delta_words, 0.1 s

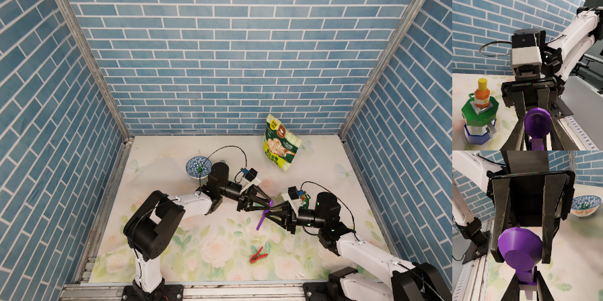R 152 740 332, -97 16 20, 24 33 91, 17. L 143 698 347, 93 1 -37, -36 -26 -90, 28. Camera 916, 1 77 63, 100 -1 0

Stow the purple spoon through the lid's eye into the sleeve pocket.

R up 2 tipaway 0 close 15 L up 11 near 1 tipnear 1 close 10
